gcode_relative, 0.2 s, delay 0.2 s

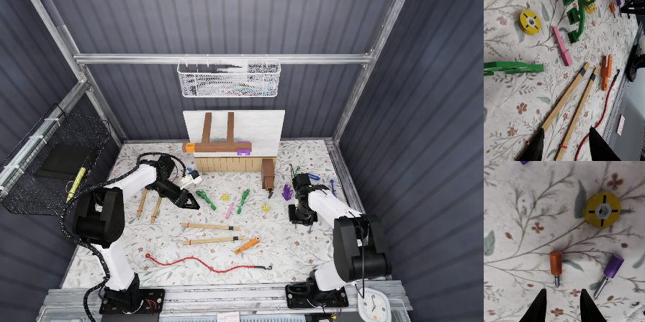R 256 -289 44, 10 -5 -99, -7 -100 4, 30. L 305 122 99, -18 -69 -70, -60 -49 63, 40. Camera -131 -53 891, 64 -2 -77, -2 -100 0

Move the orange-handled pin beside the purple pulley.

T1 G91 G1 X-0.8 Y-0.2 Z0.2 A0.1 B0.2 C-0.1 S30.5
T2 G91 G1 X0.0 Y0.0 Z0.0 A0.0 B0.0 C0.0 S40.9
